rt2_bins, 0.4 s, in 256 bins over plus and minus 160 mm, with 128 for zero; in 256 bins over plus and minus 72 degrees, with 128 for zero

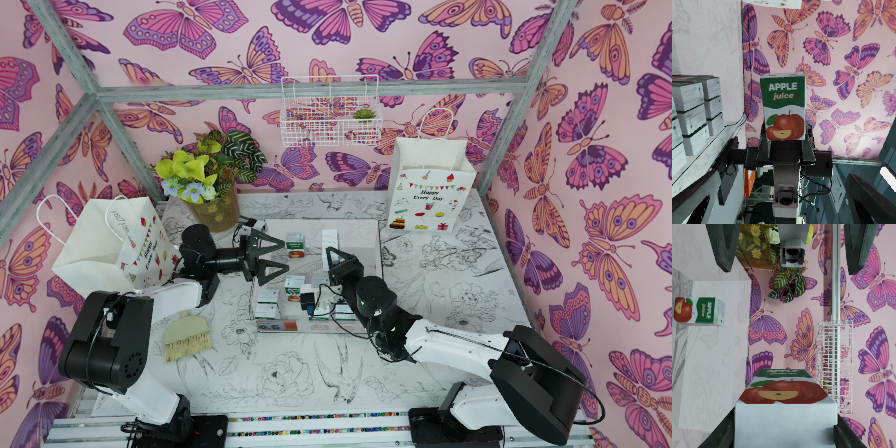R 311 -38 237, 87 48 -9, 9 3 100, 49. L 321 75 236, 5 -100 -2, 4 -1 100, 92. Camera -133 -40 919, 62 -1 -78, -3 -100 -1

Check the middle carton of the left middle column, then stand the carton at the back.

0 122 130 126 128 128 141 148 128 128 128 128 128 128 0
